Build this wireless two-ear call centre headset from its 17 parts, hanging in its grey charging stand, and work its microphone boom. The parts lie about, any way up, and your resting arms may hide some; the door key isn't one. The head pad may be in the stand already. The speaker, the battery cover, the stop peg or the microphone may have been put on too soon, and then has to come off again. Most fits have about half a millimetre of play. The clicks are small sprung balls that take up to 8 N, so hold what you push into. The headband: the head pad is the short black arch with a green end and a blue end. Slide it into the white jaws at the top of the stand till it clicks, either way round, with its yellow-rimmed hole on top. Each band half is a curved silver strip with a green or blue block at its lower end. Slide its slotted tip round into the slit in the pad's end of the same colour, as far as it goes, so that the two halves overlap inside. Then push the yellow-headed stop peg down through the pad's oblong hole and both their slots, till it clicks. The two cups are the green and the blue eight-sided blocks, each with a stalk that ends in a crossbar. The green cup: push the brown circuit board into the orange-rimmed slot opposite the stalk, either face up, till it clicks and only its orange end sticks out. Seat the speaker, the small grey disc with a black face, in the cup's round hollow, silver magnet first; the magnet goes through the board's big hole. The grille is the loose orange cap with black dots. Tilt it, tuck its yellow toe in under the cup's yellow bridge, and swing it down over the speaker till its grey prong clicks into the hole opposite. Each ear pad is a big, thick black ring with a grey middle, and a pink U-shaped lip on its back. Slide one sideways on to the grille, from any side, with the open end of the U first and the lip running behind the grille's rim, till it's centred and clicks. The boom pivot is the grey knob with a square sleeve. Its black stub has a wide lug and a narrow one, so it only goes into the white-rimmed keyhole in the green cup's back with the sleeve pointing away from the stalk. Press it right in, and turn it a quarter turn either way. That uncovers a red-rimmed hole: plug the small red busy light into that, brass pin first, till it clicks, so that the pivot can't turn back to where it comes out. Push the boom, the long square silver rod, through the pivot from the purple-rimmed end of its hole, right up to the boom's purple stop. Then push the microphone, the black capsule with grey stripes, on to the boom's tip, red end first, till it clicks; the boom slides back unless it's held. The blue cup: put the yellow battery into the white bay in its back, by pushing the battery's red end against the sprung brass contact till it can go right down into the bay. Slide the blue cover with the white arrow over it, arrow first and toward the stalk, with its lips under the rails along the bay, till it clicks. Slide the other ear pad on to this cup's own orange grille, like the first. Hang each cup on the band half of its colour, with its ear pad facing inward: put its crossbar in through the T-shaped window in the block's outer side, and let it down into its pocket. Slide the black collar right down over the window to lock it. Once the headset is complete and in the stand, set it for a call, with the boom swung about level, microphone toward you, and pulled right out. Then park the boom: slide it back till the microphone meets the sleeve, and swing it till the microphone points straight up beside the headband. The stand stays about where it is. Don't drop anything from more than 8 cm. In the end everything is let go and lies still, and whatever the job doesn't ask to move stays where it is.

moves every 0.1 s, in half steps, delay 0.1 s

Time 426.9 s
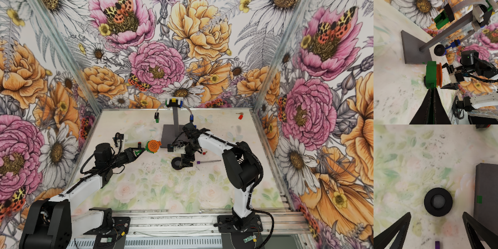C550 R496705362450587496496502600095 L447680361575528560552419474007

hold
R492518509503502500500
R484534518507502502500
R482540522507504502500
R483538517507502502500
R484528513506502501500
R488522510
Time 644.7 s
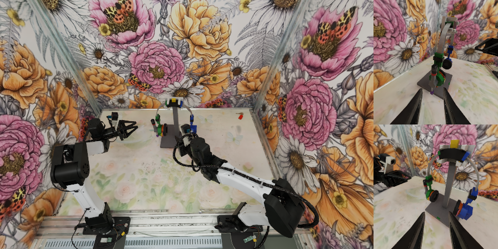C550 R497662367450522584586502550043 L434671392590502543543489410038

hold
hold
hold
hold
hold
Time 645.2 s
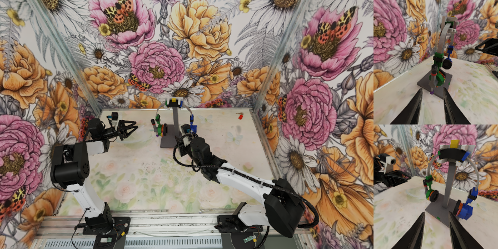C550 R497662367450522584586502550043 L434671392590502543543489410038

hold
hold
hold
hold
hold
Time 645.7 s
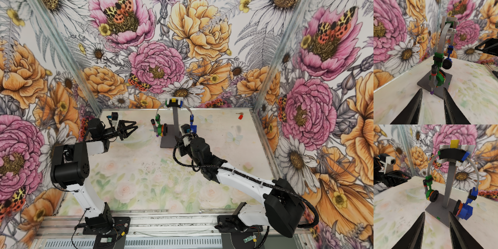C550 R497662367450522584586502550043 L434671392590502543543489410038

done
